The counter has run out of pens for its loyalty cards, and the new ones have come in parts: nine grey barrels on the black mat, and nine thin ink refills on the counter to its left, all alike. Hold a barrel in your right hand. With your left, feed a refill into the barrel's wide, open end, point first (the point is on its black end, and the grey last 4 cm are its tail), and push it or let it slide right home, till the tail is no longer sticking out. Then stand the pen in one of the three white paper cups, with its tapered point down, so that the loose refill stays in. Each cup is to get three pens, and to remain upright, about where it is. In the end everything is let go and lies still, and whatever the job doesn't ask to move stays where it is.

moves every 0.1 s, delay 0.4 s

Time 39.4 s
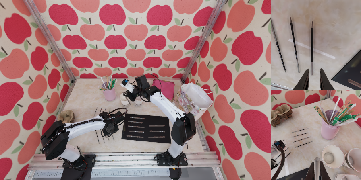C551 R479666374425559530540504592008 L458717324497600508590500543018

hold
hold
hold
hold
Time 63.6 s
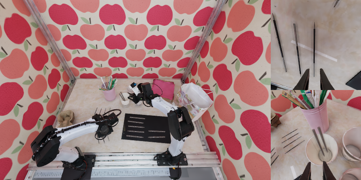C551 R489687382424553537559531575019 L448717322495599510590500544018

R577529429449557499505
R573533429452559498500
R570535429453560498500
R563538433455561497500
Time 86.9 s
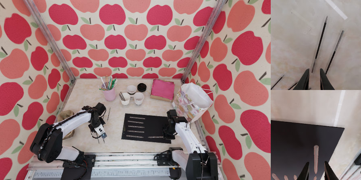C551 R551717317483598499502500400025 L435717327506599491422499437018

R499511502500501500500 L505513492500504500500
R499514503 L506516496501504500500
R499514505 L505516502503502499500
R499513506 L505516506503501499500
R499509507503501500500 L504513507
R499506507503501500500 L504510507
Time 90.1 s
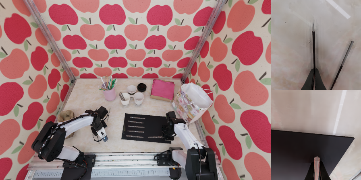C551 R552723317483598500503500400008 L438724325508599492420502441002

R466453507523431513494 L522452490482443490499
R462459509525429513494 L525452488478440489499
R458465513527429513494 L531449487474440490499
R455468516530430514494 L534447487471440490499
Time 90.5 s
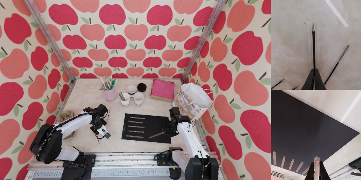C551 R549709321474596508540518410008 L441716325513599491436501423002

R452471519533431515494 L538445487467442491499
R451473521535432517494 L540445485464443492499
R449475524538433519494 L542446484459446494499
R447476526540434521494 L543449484456447495499
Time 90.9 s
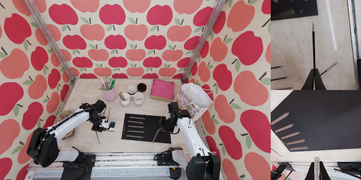C551 R540699324461592505583537459008 L448704324529595485486488402002

R445478526543435523494 L542451486452450497499
R444479526544436525494 L541452487451452499499
R444480525546437526494 L540453489449454501499
R443480523548438528494 L538455490447457502499
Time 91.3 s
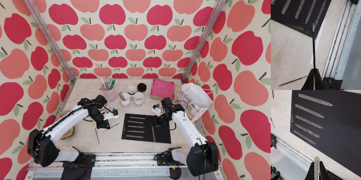C551 R528696329449586497583549528008 L459689321546586477535459416002

R444481520550440530494 L535459492446459504499
R446481518550442532494 L532462494445461505499
R449481515552444534494 L529468497448466505499
R451481513553446536494 L527473502451471505499
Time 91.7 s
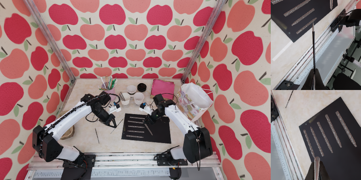C551 R514696335439579490538541583008 L471678319559573466564432464002

R456478506549452535494 L523482509463479502499
R460475501544457533494 L520489513473485501499
R468473498533469526494 L514492512484491498499
R476472496523478521494 L510492511492495496499
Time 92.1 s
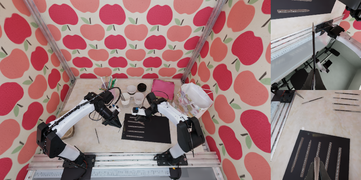C551 R500697339429569483480503598008 L479671317568559457572435526002

R484475498513487516494 L507489508497497495499
R488477499507492512494 L506488505499498495499
R490479500504495510494 L504488504500498495499
R491480500503496509494 L504488504500499495499
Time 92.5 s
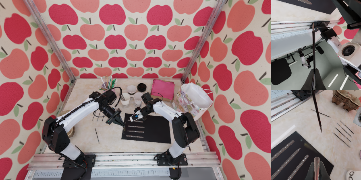C551 R491697339423560478448462577008 L483672319572551452569450552002

R491480500502496509494 L504488503500499495499
R491480500501497509494 L503488503500499495499
R492483499501497507494 L503489503500499496499
R495489498500498505494 L502491503501500497499
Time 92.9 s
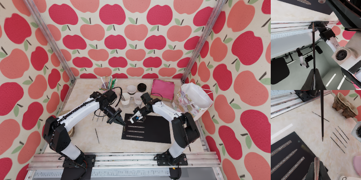C551 R490696338422558477445454570008 L484672320573550453569451554002

R498493498500499503494 L501494502
R500496499 L499497501
R500498500
hold
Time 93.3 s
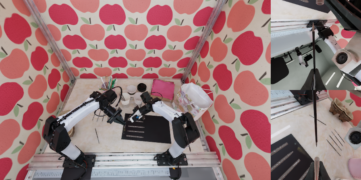C551 R488692339419554476447450568008 L485670320574547453567450555002

hold
L499501499
hold
hold
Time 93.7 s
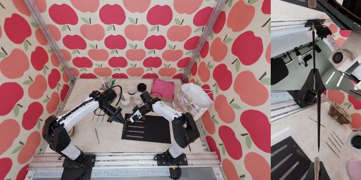C551 R487691338418552475447449568008 L485669321575546453566448555002

hold
hold
hold
hold
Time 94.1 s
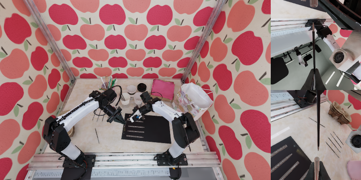C551 R487691338418552475447449568008 L485669321575547453566449555002

hold
R499496495
R497490490
R497488488
R499491489
R501498493498501498494
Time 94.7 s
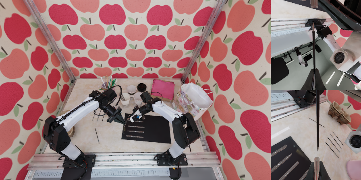C551 R487690338418552475447449568008 L485669321575547453566448554002

R501502495497501497494
R501503495498500498494
R501503495
R501503495
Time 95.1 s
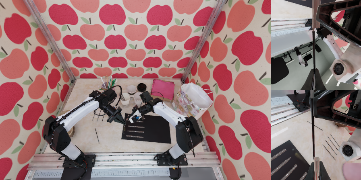C551 R486685336417551476448447567008 L485669321575546453566448554002

R501503495
R501503495
R501503495
R501503496
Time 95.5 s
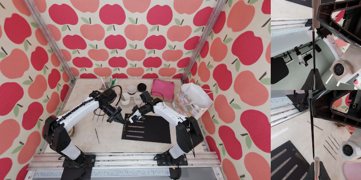C551 R486685336417551476448447567008 L485669321575546453566448554002

R501503496
R501502497
R500501498
hold
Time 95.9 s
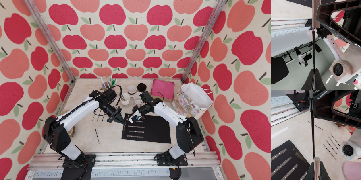C551 R486685335418552477448447567008 L485669321575546453566449555002

hold
hold
hold
hold
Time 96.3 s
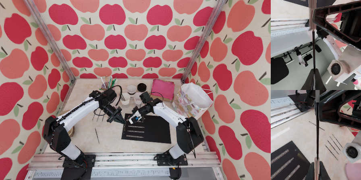C551 R486686334419552475447449568008 L485669321575547453566448554002

R500499501
R500497500 L500501499
R500497499 L500503501
R499497499 L500505503
R500497499 L501510507
R500497500 L501514510
R500497500 L501517513
R500498500 L501518514
R500498500 L501517513
L501515511
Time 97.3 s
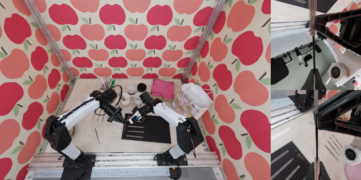C551 R486686334418552475447449568008 L485671322575547453566449555002

L500510508501500499514
L500507505500500499505
L499504503500500499507
L498502501
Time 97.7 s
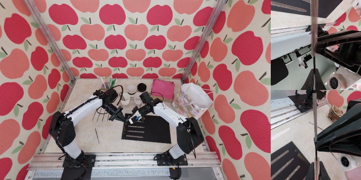C551 R486686334418552475447449568008 L486676327575547453566449555002

L494499503501501499508
L489495506503502499500
R500498502 L481493511514508498507
R500497503500501500494 L476489515525514496505
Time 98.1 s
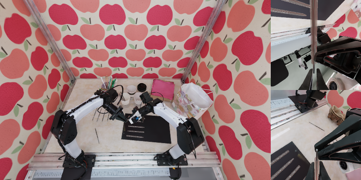C551 R486685334418552475447449568008 L486678329575547454566449555009

R502487514497507497494 L471493518539524494500
R503477526495514495494 L468501519549532494500
R504467549490526492494 L465512523554539495500
R507467566485537489494 L463520527556544497500
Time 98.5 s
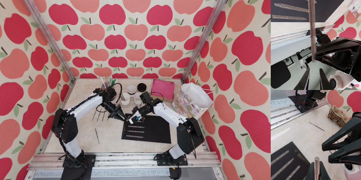C551 R486685333418552475447449568008 L483678333575549456566443549018

R507474579480545488494 L460527533555549499505
R506485587476550489494 L458532536554553501505
R505494593473553493494 L458536538551557503500
R504495598475555497494 L458538539549560504500
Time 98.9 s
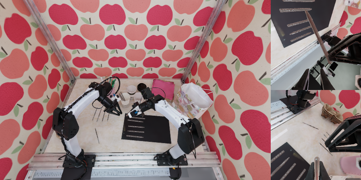C551 R486675341416552484456453577008 L474678342568564464568427499019

R504493595477555503494 L460540540546564505500
R503491591480555508494 L462541542543567507500
R504492573486546509494 L466542539539570508505
R504492560491537509494 L469542537535572509505
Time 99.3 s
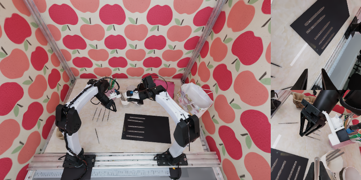C551 R486666364418557508493475597008 L463688353552581472552444435024

R505493542497525506494 L474542530530571510500
R504493532502516503494 L477542525526570511500
R503494525504510501494 L484537516518558511500
R502494523506507500494 L489530511513546510500
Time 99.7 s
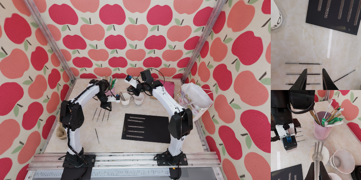C551 R486665385425558531537498593008 L452702364531593479501478402027

R502495521506506500494 L496517507508530506500
R502496520507505499494 L498509503505518504500
R502497517506504499494 L498504502503510502500
R502497512505503499494 L499503499501506502500
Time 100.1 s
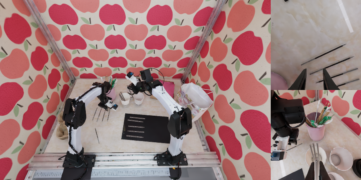C551 R486664389427558537549506587008 L445714370513598488446497416028

R502497507503502500494 L499502497500504502500
R501497503 L499501497499503502500
L500501496
L500501496
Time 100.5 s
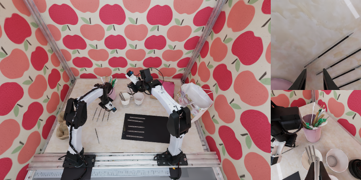C551 R487664393429557542552503585008 L445717372508599492432500427028

L500501497
L499500497
L499501497
L499501497
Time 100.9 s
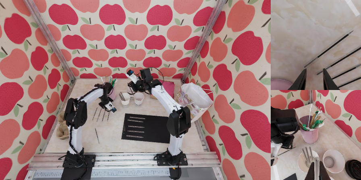C551 R487664394430556544553500585008 L445717372507600493430500429028

L499500498
hold
hold
hold
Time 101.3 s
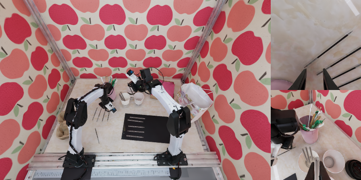C551 R487664394430556544553500585008 L445717372507600493429499429028

hold
hold
R502499515501500504494
R503498532501500507494
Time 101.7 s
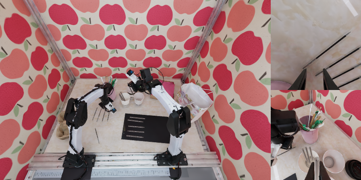C551 R487664394430556544553500585008 L444717371506599491429498429028

R505499554503500513494
R506502566503500516494
R503506554502499515494
R499504538502498512494
R494507516503496509494
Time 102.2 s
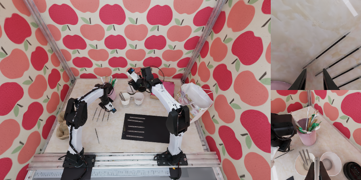C551 R488662400428552546554501584008 L444717371506599491429498429028

R493509504504496506494
R493525499503496504494
R494543497500497502494
R495550496
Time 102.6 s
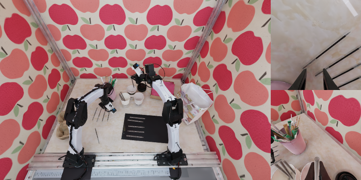C551 R492667419424544548557508582008 L444717371506599491429498429028

R495549498
R496545499
R496542499
R496531498
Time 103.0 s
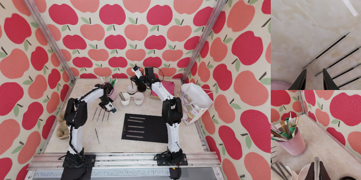C551 R491674419422540548555508583008 L444717371506599491429498429028

R496522497
R496515496
R496513495
R497515494499499500505
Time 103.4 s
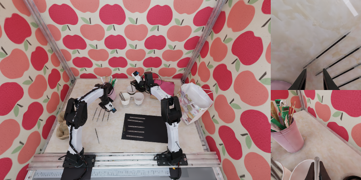C551 R491687419421540548555508583008 L444717371506599492429498429028

R497516494
R497516494497499500514
R498515494497499500506
R503510493
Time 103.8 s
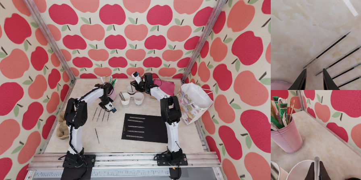C551 R490687420421537549555506584008 L444717371506599492429498429028

R507505491
R513494479496501497506
R518482468494502495506
R519473447489504489506
